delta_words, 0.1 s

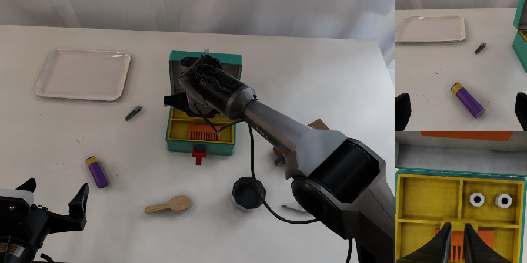R 13 584 393, 2 95 33, 100 1 -8, 12. L -269 540 182, 9 43 90, 100 0 -10, 100. Camera 693, 0 87 50, 100 -1 0

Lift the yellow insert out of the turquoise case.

R open 42
